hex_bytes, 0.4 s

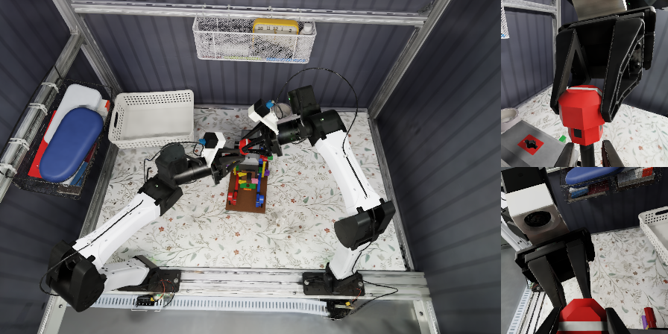R 1 619 414, -94 33 -11, -3 25 97, 35. L -23 654 397, 92 6 39, 39 -8 -92, 23. Camera 981, 1 88 48, 100 -2 0

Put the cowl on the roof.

800800800800800800FFF80681B6FE8007FF800BE5
